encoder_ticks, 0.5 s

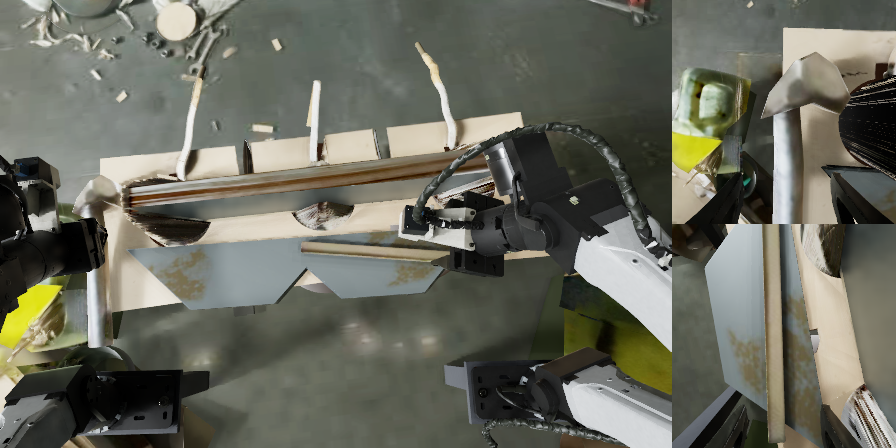R joints 20 75 41 -43 -23 -61, 204 -168 75, 7 43 -90, 99 -12 1, 52. L joints 8 57 31 -38 0 1, 225 340 77, 43 5 -90, 12 -99 0, 62. Camera 64 -11 725, 26 -2 -97, -3 -100 1
2274,2898,2517,1555,1791,1356,52,2137,2696,2396,1617,2052,2059,62

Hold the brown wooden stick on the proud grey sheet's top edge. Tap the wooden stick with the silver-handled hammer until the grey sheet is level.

2284,2951,2426,1698,1773,1359,52,2137,2763,2286,1806,2056,2065,61
